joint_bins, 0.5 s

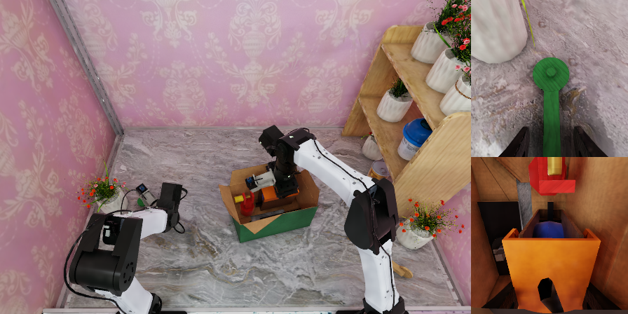R joints 33 122 114 -75 2 -71, 370 -70 121, 10 2 -99, 97 24 10, 62. L joints -8 93 37 -4 -34 -45, 336 352 21, 48 49 -73, 72 -70 0, 46. Camera -117 69 891, 62 0 -78, 0 -100 0

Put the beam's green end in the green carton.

128 128 130 128 127 127 153 128 127 126 131 128 128 11
